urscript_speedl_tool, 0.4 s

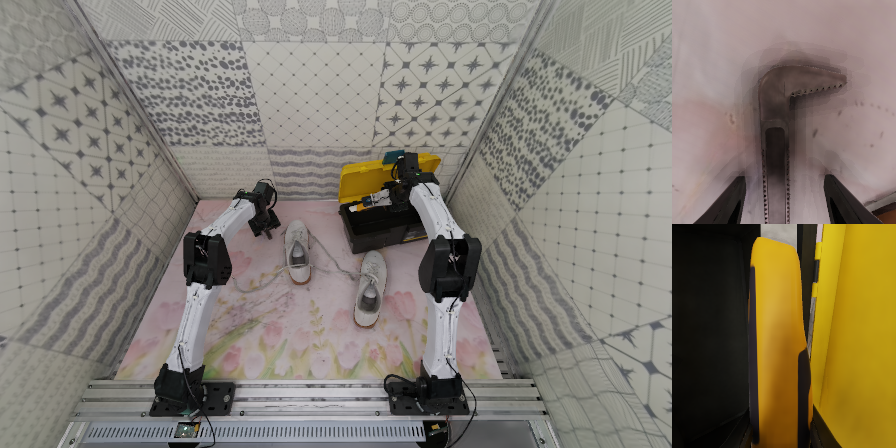R 184 620 613, -20 82 54, -20 -57 80, 34. L -278 783 606, -6 96 28, 87 -8 49, 59. Camera 800, 0 78 63, 100 -1 0

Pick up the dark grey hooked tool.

speedl(in_tool([-0.004, -0.056, 0.107, 0.24, 0.34, 0.17]), a=5) # right
rq_move(255) # right
speedl(in_tool([0.000, -0.002, 0.007, 0.00, 0.01, 0.00]), a=5) # left
rq_move(255) # left
